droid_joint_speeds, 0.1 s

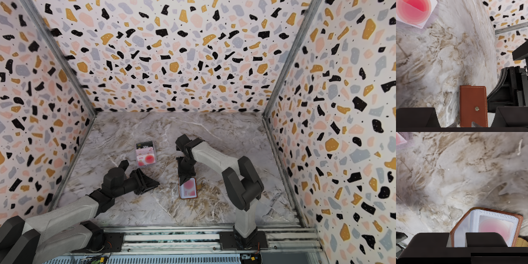R joints 37 106 79 -53 -20 32, 224 -34 72, -8 37 -93, 11 -92 -38, 0. L joints -28 63 16 18 21 -63, 211 77 85, 55 -71 -45, 4 -51 86, 22. Camera -123 -90 870, 64 -3 -77, -2 -100 2

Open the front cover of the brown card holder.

[0.19, 0.22, 0.17, -0.01, 0.20, 0.17, 1.00, 0.02, 0.00, 0.03, -0.04, 0.05, 0.04, 0.71]
